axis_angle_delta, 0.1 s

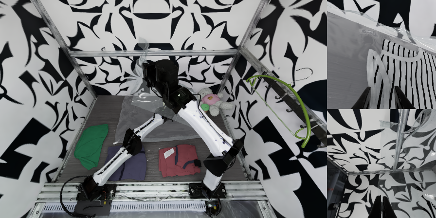R 432 18 509, 86 51 1, -3 7 -100, 1. L 557 -108 65, 83 -3 -56, 18 -93 31, 34. Camera -54 -57 801, 63 -1 -78, -1 -100 0

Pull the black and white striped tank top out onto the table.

right position: 0.0 0.0 0.0; gripper: 0.0
left position: -0.3 0.4 -1.4; rotation: 0.82 0.40 0.40 2.6; gripper: 3.4
